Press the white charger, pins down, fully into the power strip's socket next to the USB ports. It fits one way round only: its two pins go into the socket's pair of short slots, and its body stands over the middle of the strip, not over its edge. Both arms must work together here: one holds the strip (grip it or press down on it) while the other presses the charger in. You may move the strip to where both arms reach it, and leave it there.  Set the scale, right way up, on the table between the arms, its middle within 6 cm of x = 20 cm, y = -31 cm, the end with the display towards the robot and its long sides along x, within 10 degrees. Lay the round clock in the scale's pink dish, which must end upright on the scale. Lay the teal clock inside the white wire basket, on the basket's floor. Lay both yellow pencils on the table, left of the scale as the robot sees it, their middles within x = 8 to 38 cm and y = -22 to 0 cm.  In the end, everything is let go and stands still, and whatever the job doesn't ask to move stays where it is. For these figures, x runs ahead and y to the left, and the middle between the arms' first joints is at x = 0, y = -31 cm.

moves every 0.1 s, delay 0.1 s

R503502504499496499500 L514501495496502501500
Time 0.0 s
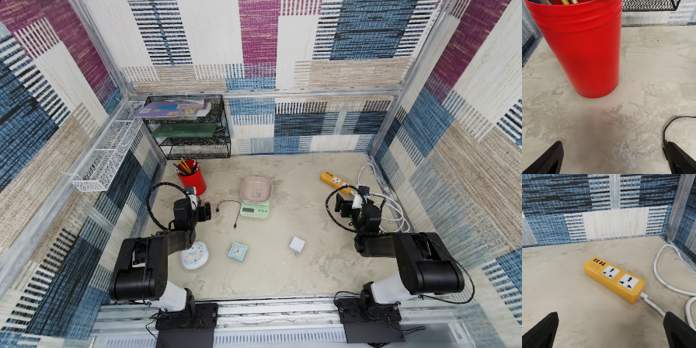C550 R586692380504523597600506495091 L426702379493550586600503507092

R506503508497493498500 L529502490492504502500
R506503510497491497500 L533500489491505502500
R502502514496487497500 L534496489491504502494
R498502516496484497500 L531494490491502502494
R499505516494483496500 L534495489489502503500
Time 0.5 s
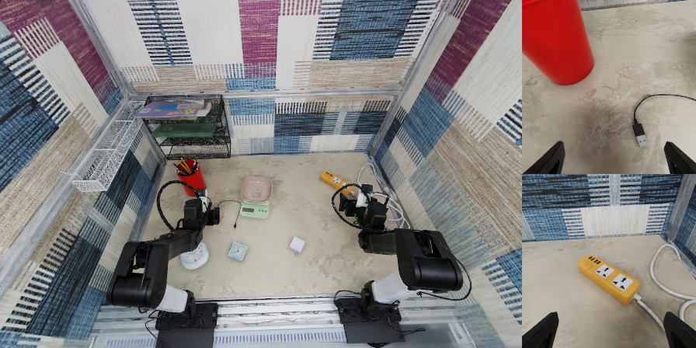C550 R591693382499526597600504500091 L438705375498559581600505498088

R496505512495485497500 L527494491492501502500
R495506511495484497494 L525495490491500502500
R496507511494483497494 L527496488490500503500
R499507514494483497500 L534494487489502503500
R498505511495485498500 L528494490492501502500
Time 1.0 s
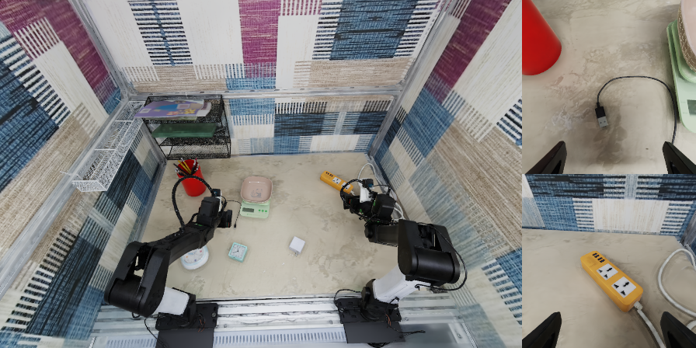C550 R593694387486532594599500514086 L452705370502570572599508490086

R496507510494485498500 L525498489490500503494
R496508509493484497500 L526502486488500504494
R499508512493483497500 L534502485487502504500
R499507508494485498500 L527501488490501503500
R498509507494485498495 L524501487489501504500
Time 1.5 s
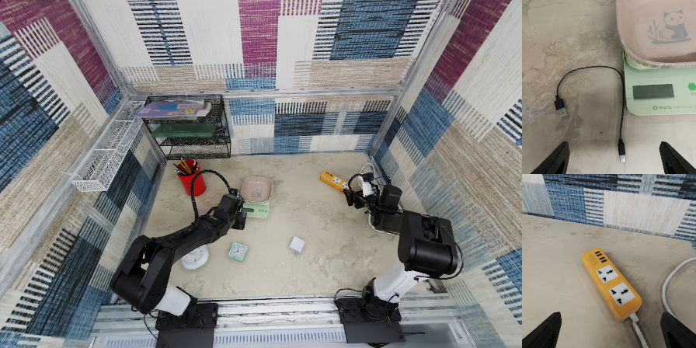C550 R596695393474537589596497529086 L468704365505578562598508482081

R497510506493484499495 L526502486488501505500
R499509510493483498500 L534501485487502505500
R498507507494486499500 L528500487490501504500
R497508505493485499500 L525501486489501504494
R497510504492484499500 L526502484488501504494
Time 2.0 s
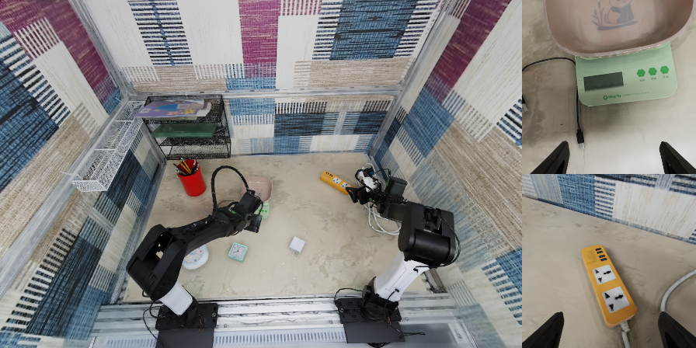C550 R598697397464543582590495543082 L481705361506586551596509474079

R500510507492483499500 L534501484487503504500
R499509503493486500500 L528501485489503503500
R497511501492485500495 L527502483488503504500
R496511502492484501500 L528502482487502504500
R499509506492483500500 L535502481485503504500
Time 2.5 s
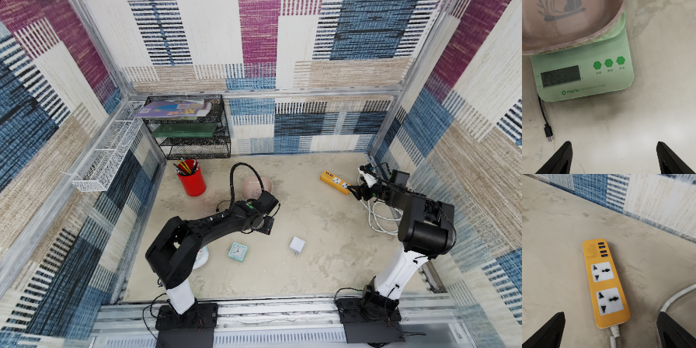C550 R600699402454550573583493556079 L494706356505592539594508468075

R497508501493486501500 L528502482488503504500
R496508497492487502500 L526502480487503504494
R494509496492487502500 L526503479486503505494
R497508499492487502500 L535502479485504505500
R496507497493489503500 L526503480487504504500
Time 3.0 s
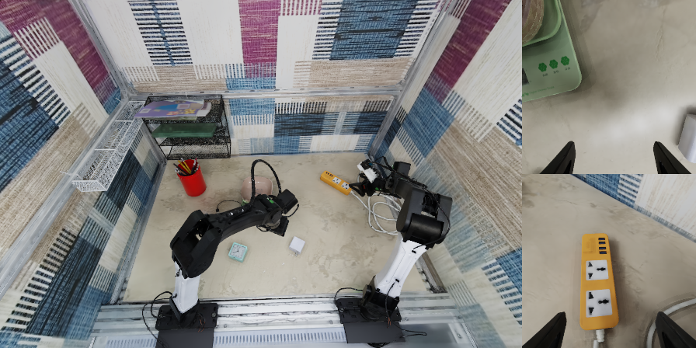C550 R603701406447556564574493567078 L509706352505596527592506462070

R494505493494492504500 L524503478486504505500
R492504490495495505500 L523502478485504506500
R492502492496496505500 L528501480486504506500
R493500494497497505500 L524503478486504506500
R494500495497497505500 L515504477487503506494
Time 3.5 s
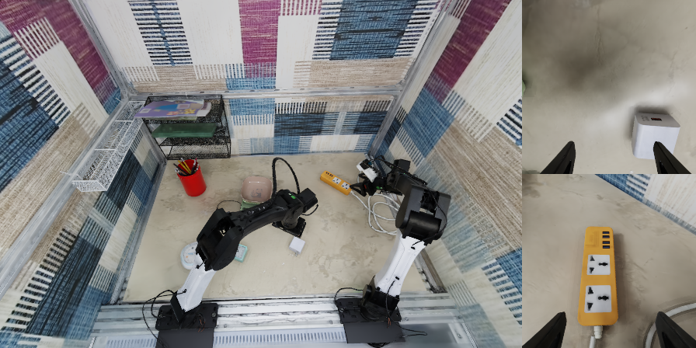C550 R603702406444559558569495572078 L524707348505599514589502454069

R495499497498498505500 L509502481489502506494
R497500498499499504500 L506502483490501506500
R498500499 L505501485492501505500
L504502486492501505500
L502502487493501505500
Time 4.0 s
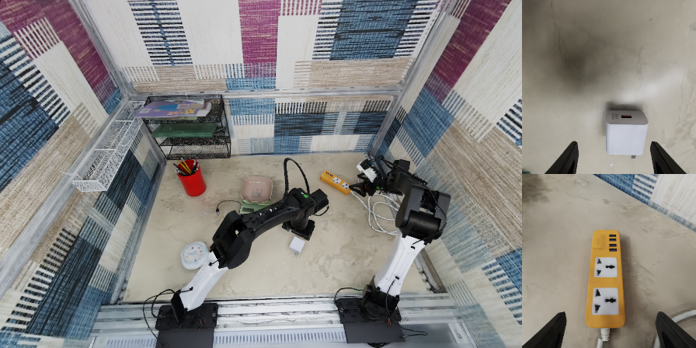C550 R602702405440557556568498573078 L531707344503600505587499451064

L502502488494501505500
L502502488494501505500
L502502488494501505500
L499502490495501504500
L495502491496500504500
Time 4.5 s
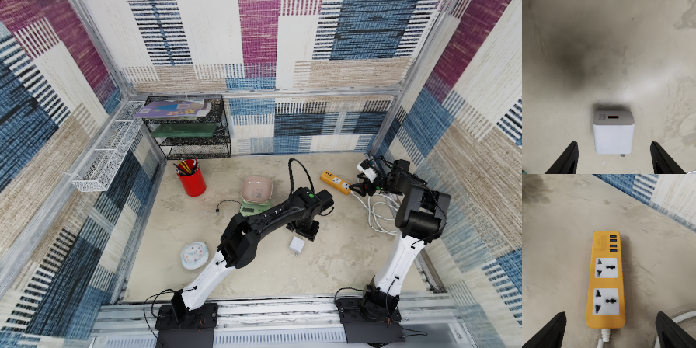C550 R602702405440557556568499574078 L535707343502600501587499450064

L494501492496500504500
L494501493497500504500
L495501493497500503500
L496502494497500503500
L497502495498500503500
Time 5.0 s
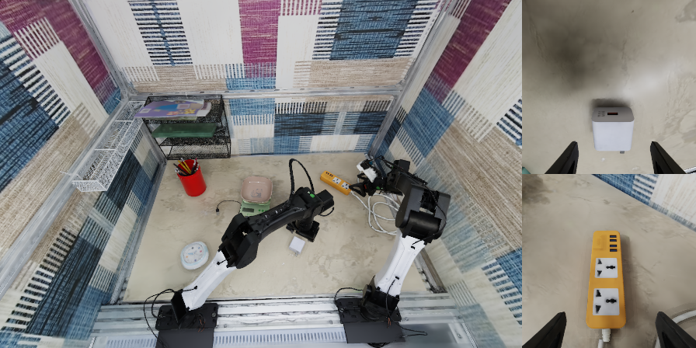C550 R602702405440557556568499573078 L534707342501600499586499450064

L498502496
L498501497
hold
hold
hold
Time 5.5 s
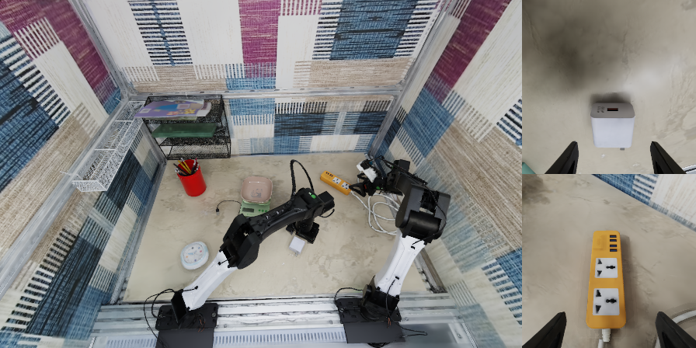C550 R602702405440557556568499573078 L533708340498600498586500450064

hold
R493514502499499500500 L497511499496499501500
R486527504498499500500 L494522497493498503500
R488526503 L494522498493498504500
R488532504 L494529498492499505500
R492533507 L495531500491499505500
R497530508 L497523502494499503500
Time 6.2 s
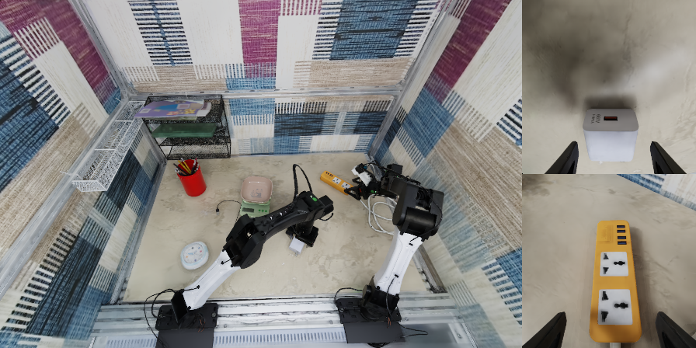C550 R598711406438557554567503574078 L533715338494599491587500450064

R497526507 L497515503496499501500
R499514506502500497500 L497505502
R499504505502500497500 L497501503
R500500503502500497500 L497501503
R500500502 L497501503
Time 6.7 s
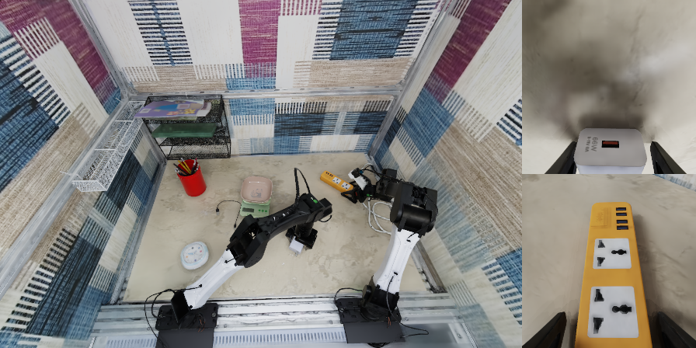C550 R597718407439557554567502574078 L533720338492599487587500451064

L497501504
L497501504
R499500501501500498460 L497501503500500500460
R499500500500500499460 L498501502500501500460
R499499500500500500460 L500501500500501500460
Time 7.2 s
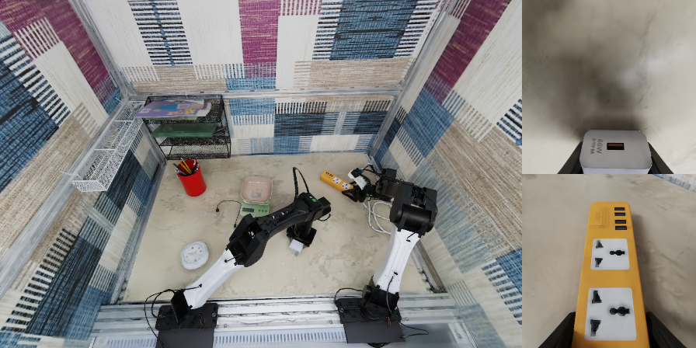C550 R597719407440558555568501574054 L532720339493599486588500452049

R500499500500500500460 L499501500500501500460
R500499500500500500460 L499500500500501500460
R500499500500500500460
R493496488500498500490 L501486499505501497490
R487493475500496500490 L502471498509501494490
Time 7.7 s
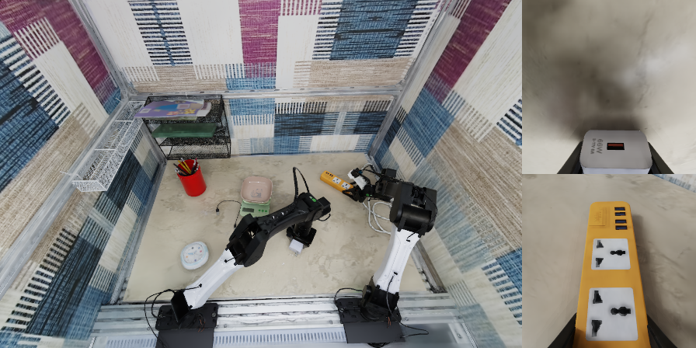C550 R597719407440558555568500574049 L532720339493599486587499451050

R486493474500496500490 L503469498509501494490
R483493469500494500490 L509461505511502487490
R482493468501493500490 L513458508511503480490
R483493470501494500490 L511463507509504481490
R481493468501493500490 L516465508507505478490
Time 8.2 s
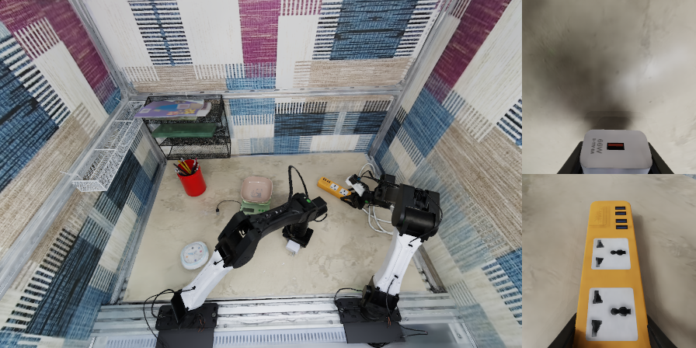C550 R592719397437559552564501577049 L528714337498600492586497449049

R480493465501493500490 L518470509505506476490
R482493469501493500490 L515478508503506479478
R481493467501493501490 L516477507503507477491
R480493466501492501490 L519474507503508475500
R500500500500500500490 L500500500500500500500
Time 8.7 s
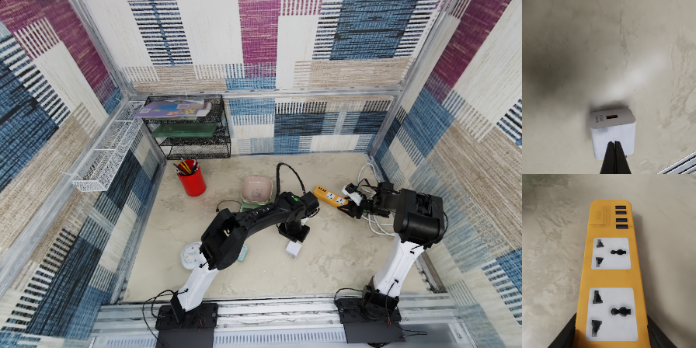C550 R585719384434559547558501581049 L529710338517598492580482444000

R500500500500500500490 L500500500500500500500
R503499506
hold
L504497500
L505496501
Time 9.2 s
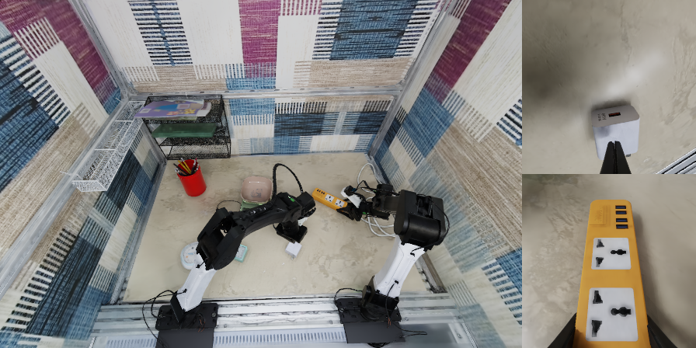C550 R584719383434559546557500582049 L527711337518598491580480443000

L504496502
L504497500501499503540
L504497498500498507540
L504499495499498511540
L500504491497498515528
L495507488495497518520
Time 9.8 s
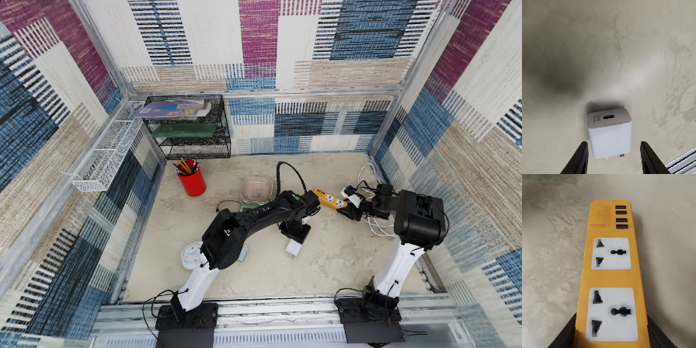C550 R584719383434559546557500582049 L530709338515599492581484443053

L492507488495497519507
L490505488496497518500
L488504489496497517500
L487510492495497514500
L487517496494497511500
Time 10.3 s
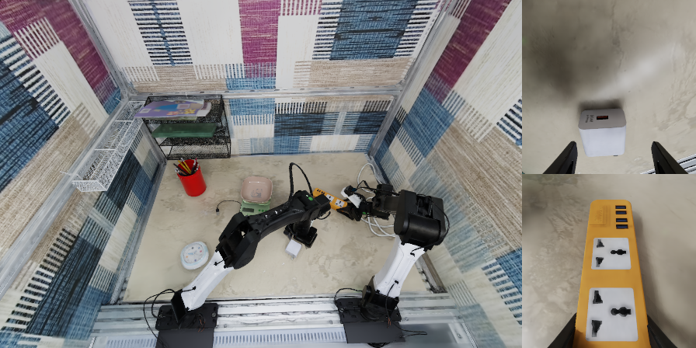C550 R584719383434559546557501582049 L532711336500599489583495445066

L487522497493498510500
L490524497493498509500
L493518498495498506500
L493513498496498504500
L494506499497499503500
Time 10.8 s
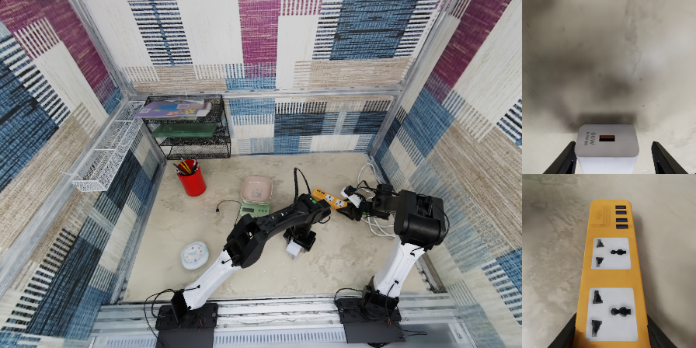C550 R584719383434559546557501582049 L530718335491598485584499446066

L494504499497499502500
L494504499497499502500
L494504498497499502500
L495504498497499502500
L495504498497499502500
L495504498498499502460
L495504498498499503460
L496504497498499502460
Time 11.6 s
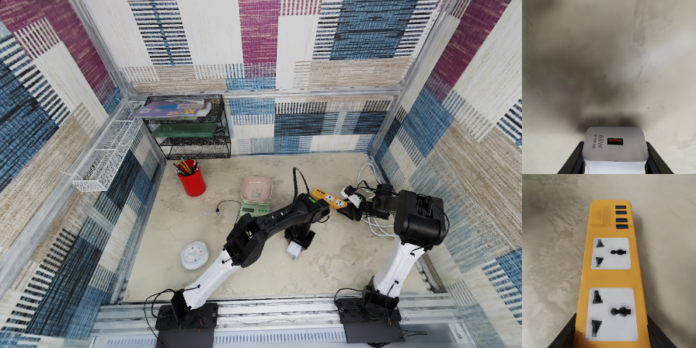C550 R584719383434559546557501582049 L530719336491598483585499447049

L496504497499500502460
L497504497499500502460
R494496489500498501490 L498489496503501499490
R488492478501496502490 L499474495508501496490
R488492477501496502490 L500471495509501495490
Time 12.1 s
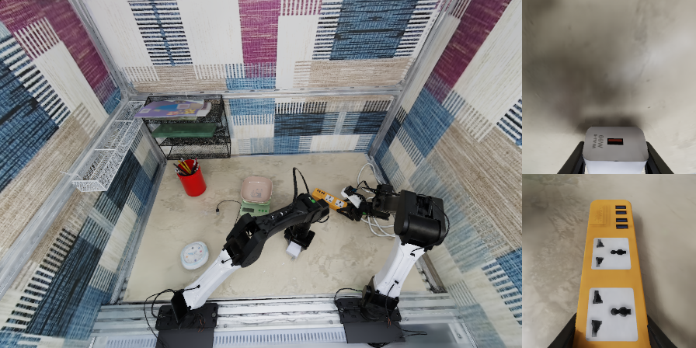C550 R584719381434559546557501582049 L529719335490598483585499447050

R484492473501494502490 L507464501512504488490
R481492471502493502490 L516457507515507480490
R482493474502493502490 L518457510515508479490
R479493471502492502490 L522459515516510476490
R477493470503492502490 L523465517515512474490
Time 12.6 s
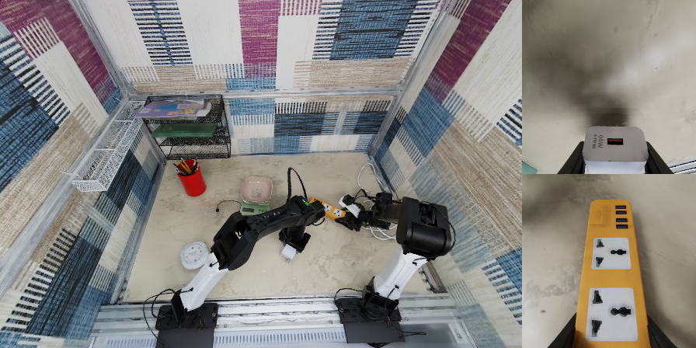C550 R579718370432560542553502585049 L525713332496599488583497444049

R479493473502493502490 L519472515513511478490
R477493472502492502490 L522470515513512476490
R477493471503492502490 L525467517514514473490
R480493475503493502490 L524466515513512475490
R479493472503492502490 L526463515513513473490
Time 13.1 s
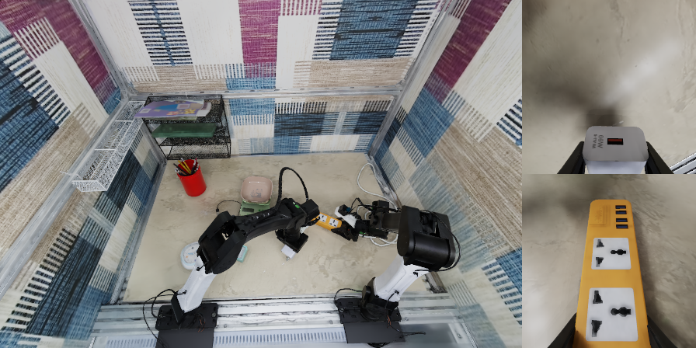C550 R571718357429560536547502588049 L525711333510599494574489434049

R478493471503492503490 L528461515514514471490
R480494474502493503490 L525464513512512475490
R478494472502492503490 L526462514513513473490
R477493471502492503490 L529460515514515471490
R480494474501493503490 L525462513513513474490
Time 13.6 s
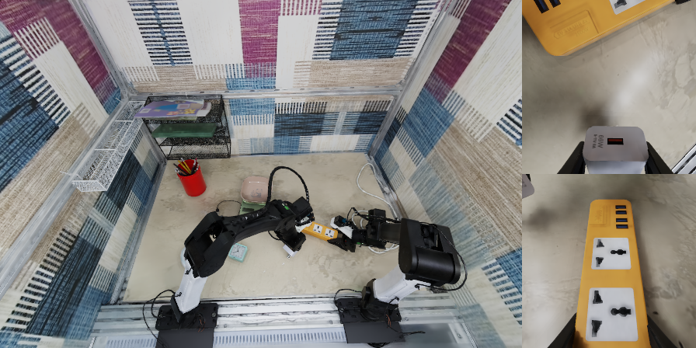C550 R565718346427560531540501592049 L527709334527596497562480424049

R481496476501493504490 L526458514514514472490
R483500478501494504490 L528455514515515469490
R485500482501495504490 L527454513516517467490
R490498490501496503490 L528451514517518465490
R494497498501498503490 L531449514518519464490
